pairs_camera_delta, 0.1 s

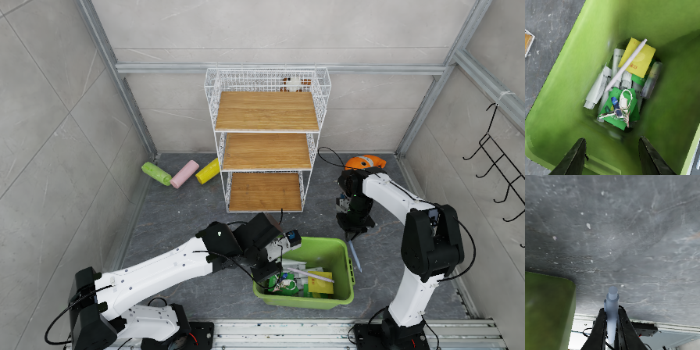R 288 208 862, -2 83 56, 99 -7 13, 9. L 33 237 709, 48 42 77, 34 72 -60, 47. Camera 883, 0 -65 -76

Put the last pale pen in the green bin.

R: position x=-3 y=-20 z=-39 rotation rx=+1.3 ry=-5.4 rz=-1.8 grip=-9 | L: position x=-23 y=+1 z=-10 rotation rx=-1.5 ry=+1.1 rz=+2.3 grip=+1
